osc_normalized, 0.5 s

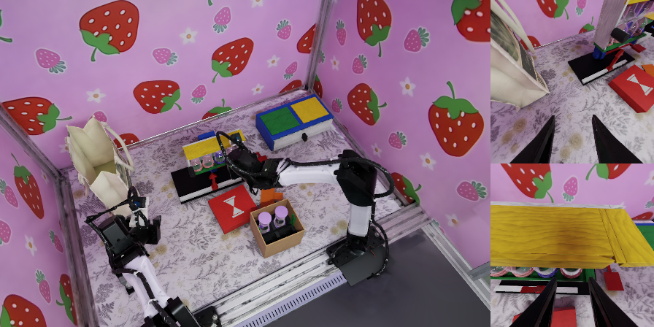R 417 -49 165, 85 -3 -52, -2 -100 1, 44. L 326 287 158, 70 -42 -57, -51 -86 0, 52. Camera -185 196 1096, 50 -24 -83, -43 -90 -1

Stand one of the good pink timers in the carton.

[-0.001, -0.001, 0.002, 0.005, 0.002, 0.004, 0.06, 0.000, 0.000, 0.000, 0.000, 0.000, 0.000, -0.10]
